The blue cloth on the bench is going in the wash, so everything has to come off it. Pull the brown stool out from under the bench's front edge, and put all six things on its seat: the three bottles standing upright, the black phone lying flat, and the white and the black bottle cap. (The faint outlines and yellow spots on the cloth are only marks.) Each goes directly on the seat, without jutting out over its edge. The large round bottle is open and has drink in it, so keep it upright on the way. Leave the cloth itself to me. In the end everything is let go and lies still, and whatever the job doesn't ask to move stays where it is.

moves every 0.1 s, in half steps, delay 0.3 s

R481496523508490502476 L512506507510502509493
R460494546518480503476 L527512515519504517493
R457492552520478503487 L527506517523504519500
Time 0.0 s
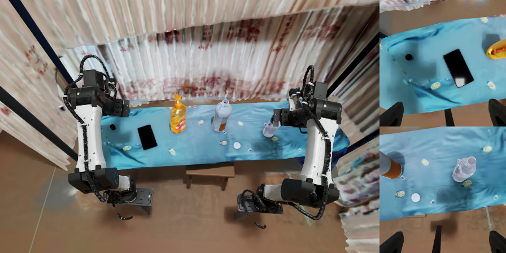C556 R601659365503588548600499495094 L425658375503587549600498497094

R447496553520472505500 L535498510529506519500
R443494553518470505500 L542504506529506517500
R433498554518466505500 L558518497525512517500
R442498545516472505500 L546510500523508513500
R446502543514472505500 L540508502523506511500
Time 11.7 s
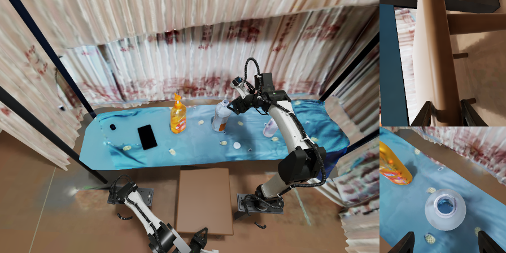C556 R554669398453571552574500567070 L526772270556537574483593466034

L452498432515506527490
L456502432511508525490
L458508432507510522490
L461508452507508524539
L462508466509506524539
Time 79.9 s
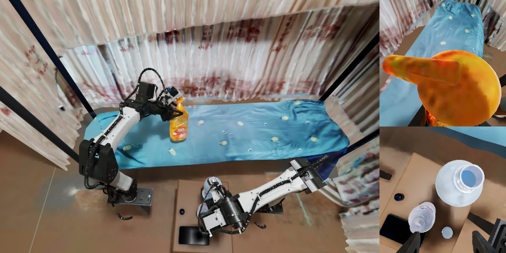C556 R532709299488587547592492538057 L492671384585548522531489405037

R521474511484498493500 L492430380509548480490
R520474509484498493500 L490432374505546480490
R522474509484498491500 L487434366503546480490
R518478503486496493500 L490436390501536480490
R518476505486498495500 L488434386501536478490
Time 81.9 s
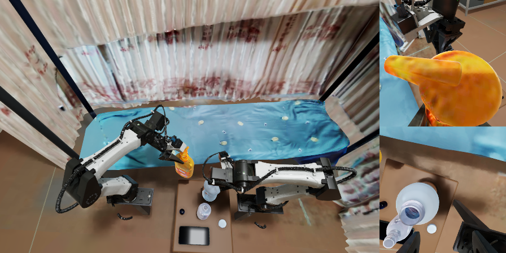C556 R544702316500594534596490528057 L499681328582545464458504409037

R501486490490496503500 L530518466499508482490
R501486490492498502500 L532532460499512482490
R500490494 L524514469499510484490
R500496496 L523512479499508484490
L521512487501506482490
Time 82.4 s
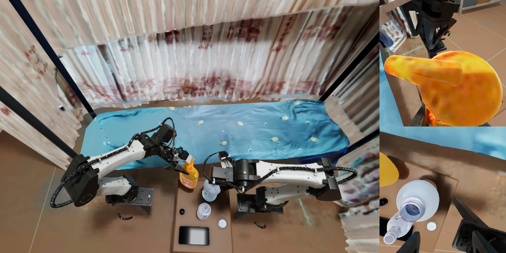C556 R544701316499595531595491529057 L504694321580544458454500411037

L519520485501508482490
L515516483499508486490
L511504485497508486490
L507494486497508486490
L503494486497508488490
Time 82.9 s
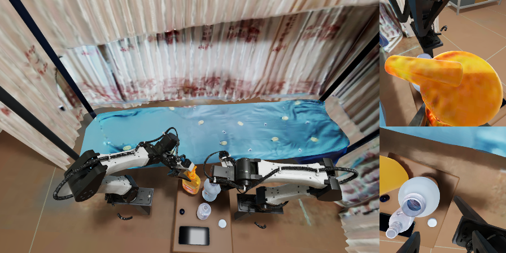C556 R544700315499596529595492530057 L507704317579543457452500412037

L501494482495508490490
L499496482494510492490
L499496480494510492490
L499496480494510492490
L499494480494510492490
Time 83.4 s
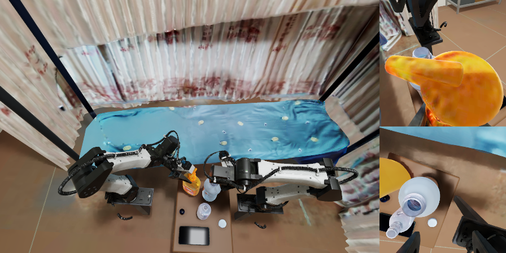C556 R544700315499596529595492530057 L507708317579543457452499412037

L499488482495510490490
L501484482495508490490
L501480482497508488490
L501480484497508488490
L501478484495508488490
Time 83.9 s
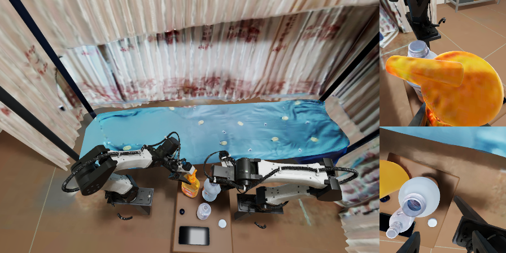C556 R544700315499596529595492530057 L507711317578544456452496412036

L501478484495508490490
L501478484495508490490
L499480486495508490490
L499482488498506492490
L500486492498504494490
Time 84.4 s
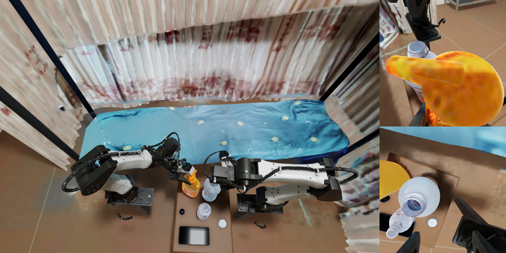C556 R544700315499596529595492530057 L507711316578543455452497412036

L500492496
hold
hold
hold
hold
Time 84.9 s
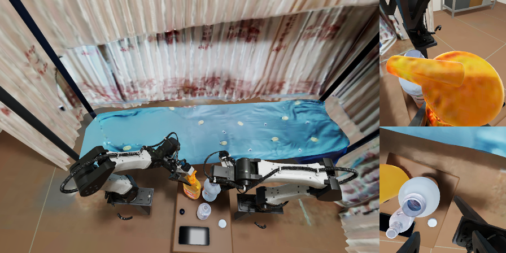C556 R544700315499596529595492530057 L507708314579539452449498414036

L502506504504500498490
L504510508506500496490
L506518508506500496490
L506524508
L504530506
L502532504
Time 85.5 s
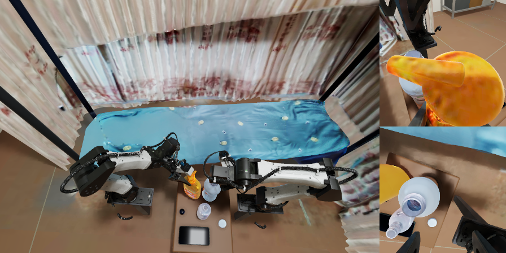C556 R544700315499596529595492530057 L507709314579538453449499414036

L500532504
L500530502500500502490
L500524502
L500520502
L500516502500500502490
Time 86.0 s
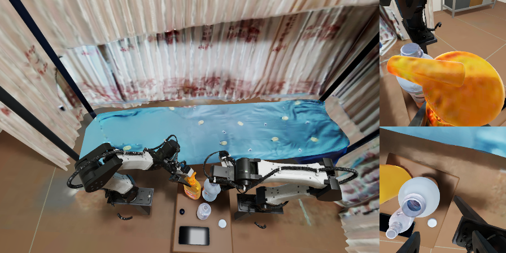C556 R544700315499596529595492530057 L507713314579539452449499414036

L498516502
L498514502498500504534
L498514502498500504534
L498514502498500504528
L496524504499496510500
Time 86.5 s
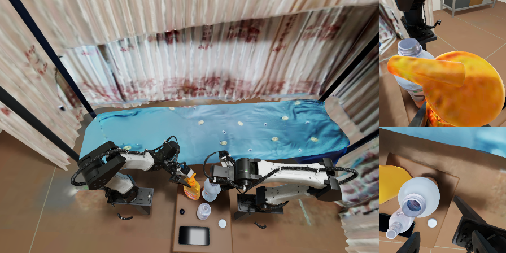C556 R544700315499596529595492530057 L507715314579539452449499414038

L496528506499494514500
L494532508499492516500
L470530504493496520500
L446526501489498525500
L429508514489492523500
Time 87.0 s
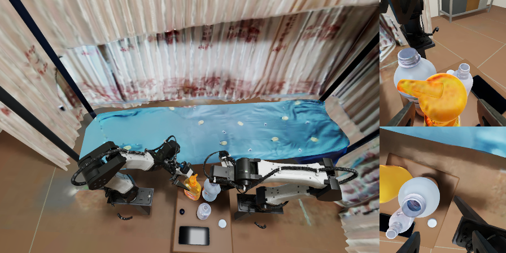C556 R544700315499596529595492530057 L507713313579534450446501416069

L421484526489488519500
L419470526489482515500
L423470516485482517500
L430478502483484517500
L440484495481484517500
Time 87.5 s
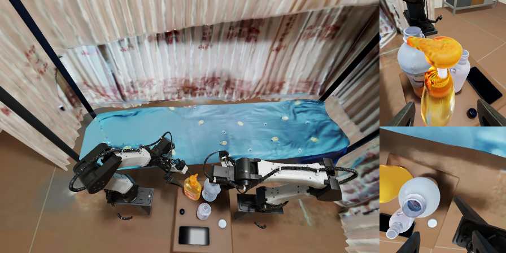C556 R544700315499596529595492530057 L499714319580540455453495412069

L450486495483484515500
L458488496485486513500
L468490496487488513500
L476492499491490510500
L480492501492490508500
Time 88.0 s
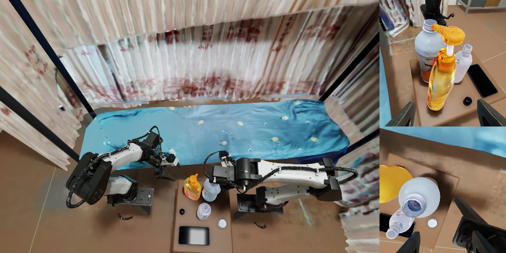C556 R544700315499596529595492530057 L489710324583543464466489407069

L480492505496490508500
L482492509498490506500
L482492509498490506500
L486496505498492508500
L488496499496496508500
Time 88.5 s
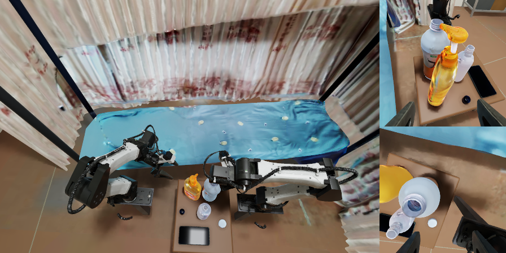C556 R544700315499596529595492530057 L486708326584544469472486405069

L490498495496498508500
L490500495494498508500
L490502495494498508500
L490500495494498508500
L492500494494498506500
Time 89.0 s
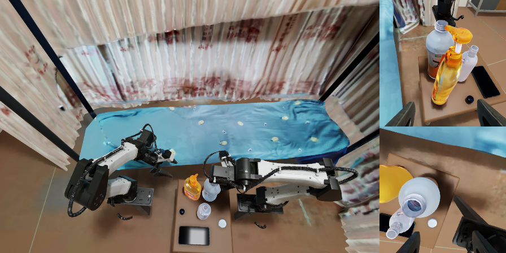C556 R544700315499596529595492530057 L485708328585544472475488404069

L494500494496498504500
L496502494
L498502496
hold
hold
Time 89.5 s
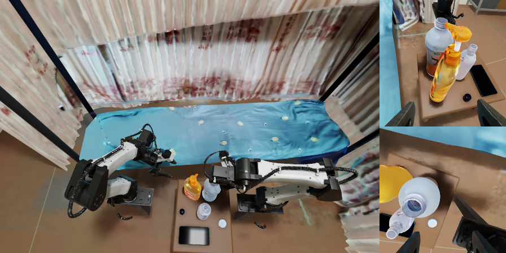C556 R544700315499596529595492530057 L484707327584546472476486404069

hold
hold
hold
hold
hold
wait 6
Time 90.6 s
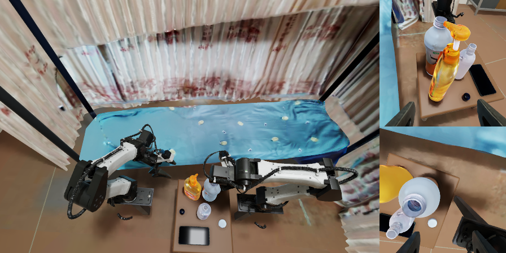C556 R544700315499596529595492530057 L484708327584546472476485404069

done
